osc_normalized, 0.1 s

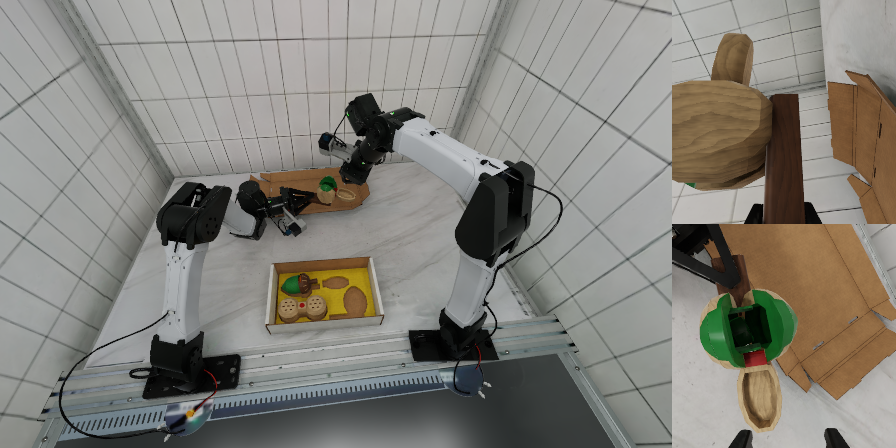R 409 -99 224, 49 26 -83, 80 -50 32, 36. L 451 12 108, 20 -98 3, 21 2 -98, 17. Camera -164 -1 675, 66 -7 -75, -11 -99 0

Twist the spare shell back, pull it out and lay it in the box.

[0.006, -0.001, -0.053, -0.022, 0.032, 0.021, 0.21, 0.003, -0.001, 0.000, 0.000, 0.000, 0.000, 0.95]
